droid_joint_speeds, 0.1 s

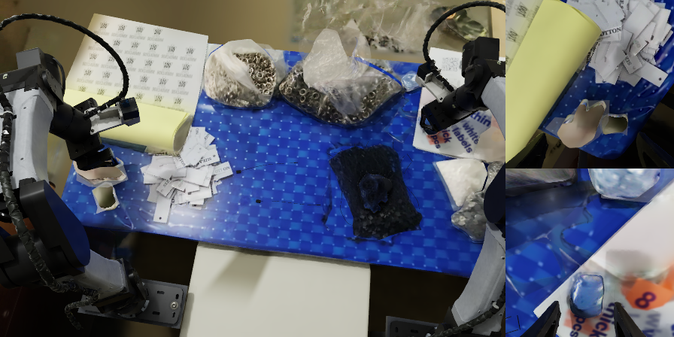R joints 1 134 110 -56 -6 -36, 492 -292 38, 17 10 -98, 60 -80 2, 52. L joints 26 93 76 -72 15 86, 280 401 142, 13 -22 -97, -87 -50 0, 85. Camera -15 56 900, 35 6 -93, 14 -99 -1

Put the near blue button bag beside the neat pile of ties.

[-0.01, 0.01, 0.04, -0.04, 0.00, -0.02, 0.44, 0.00, 0.00, 0.00, 0.00, 0.00, 0.00, 0.09]
